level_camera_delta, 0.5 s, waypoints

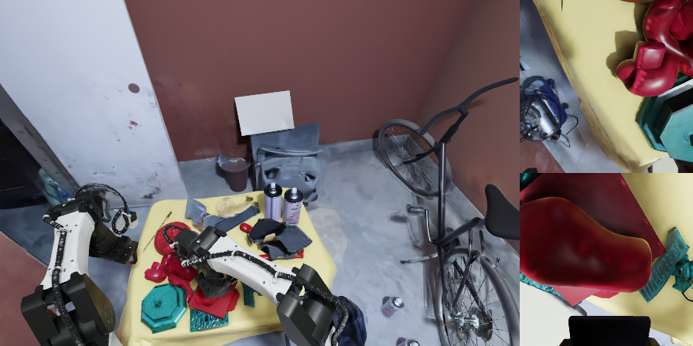R -119 757 284, 3 100 2, 79 -3 62, 41. L -424 731 363, 5 100 4, 97 -4 -24, 79. Camera 889, -1 72 70, 100 2 0

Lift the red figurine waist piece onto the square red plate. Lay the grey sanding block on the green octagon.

R375513501507389506494 L423505513492472504501
